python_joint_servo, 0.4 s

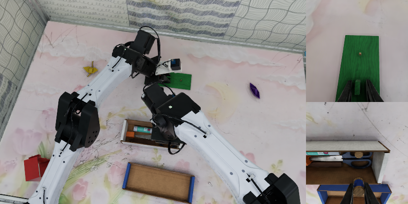R joints 43 122 104 -73 -1 42, 293 -22 86, -4 -1 -100, 2 -100 1, 17. L joints -19 158 142 -48 34 58, 540 8 17, 12 -67 -73, -99 -10 -8, 24. Camera 150 12 767, 35 4 -94, 15 -99 1
right.servo_j([0.758, 2.130, 1.811, -1.278, -0.011, 0.738])
right.gripper.move(0.017)
left.servo_j([-0.336, 2.753, 2.473, -0.837, 0.597, 1.017])
left.gripper.move(0.024)

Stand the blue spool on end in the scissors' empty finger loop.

right.servo_j([0.755, 2.115, 1.802, -1.275, -0.009, 0.743])
right.gripper.move(0.013)
left.servo_j([-0.336, 2.755, 2.476, -0.838, 0.598, 1.018])
